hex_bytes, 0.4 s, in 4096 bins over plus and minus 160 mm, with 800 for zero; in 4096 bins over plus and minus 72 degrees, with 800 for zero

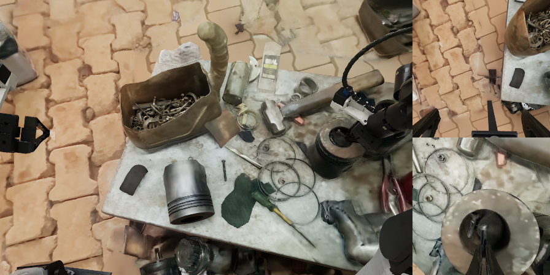R 364 612 312, -17 97 19, 74 0 67, 7. L -366 472 256, 5 88 47, 99 2 -13, 93. Camera 776, 0 89 45, 100 0 0

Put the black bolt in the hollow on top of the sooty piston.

7EC7E38538137F77FDD03800800800800800800000
